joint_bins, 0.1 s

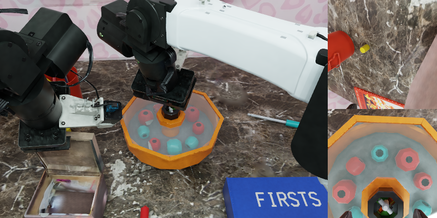R joints 46 129 127 -79 24 70, 371 -18 152, 39 -17 -91, -43 -90 -1, 58. L joints -32 81 69 -59 -18 57, 287 188 169, 43 10 -90, -90 -6 -44, 55. Camera -56 19 543, 71 -4 -70, -6 -100 0

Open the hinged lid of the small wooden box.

128 128 128 128 128 128 153 127 128 134 121 127 127 147
